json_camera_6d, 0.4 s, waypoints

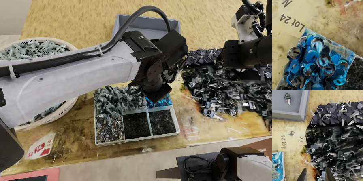R 254 -91 444, -7 -8 99, 100 -1 6, 23. L 62 6 509, 23 30 93, 59 71 -38, 16. Camera 523, 6 -49 -87
{"right": {"position": [0.254, -0.091, 0.444], "rotation": [-0.006, -0.997, -0.078, 0.998, -0.012, 0.065], "gripper": 0.023}, "left": {"position": [0.062, 0.006, 0.509], "rotation": [0.775, -0.631, 0.018, 0.590, 0.713, -0.379], "gripper": 0.016}}

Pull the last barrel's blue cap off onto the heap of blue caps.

{"right": {"position": [0.254, -0.091, 0.444], "rotation": [-0.006, -0.997, -0.078, 0.998, -0.012, 0.065], "gripper": 0.024}, "left": {"position": [0.061, 0.007, 0.508], "rotation": [0.775, -0.631, 0.018, 0.590, 0.714, -0.378], "gripper": 0.031}}
